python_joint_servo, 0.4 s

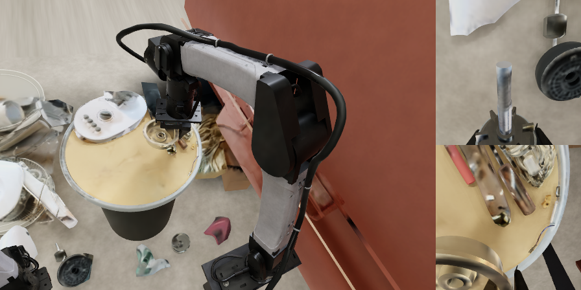R joints 12 111 91 -72 1 33, 348 -154 606, -4 -2 -100, -35 -94 3, 12. L joints 13 179 54 45 -3 6, 229 296 163, 16 10 -98, 14 -99 -8, 42. Camera -1 25 1136, 44 -41 -80, -42 -88 22
right.servo_j([0.216, 1.945, 1.580, -1.255, 0.017, 0.576])
right.gripper.move(0.012)
left.servo_j([0.233, 3.126, 0.947, 0.783, -0.051, 0.098])
left.gripper.move(0.042)

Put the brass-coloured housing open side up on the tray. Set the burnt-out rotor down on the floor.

right.servo_j([0.331, 2.073, 1.694, -1.211, 0.015, 0.746])
right.gripper.move(0.000)
left.servo_j([0.284, 3.411, 1.134, 0.829, -0.081, 0.088])
left.gripper.move(0.000)
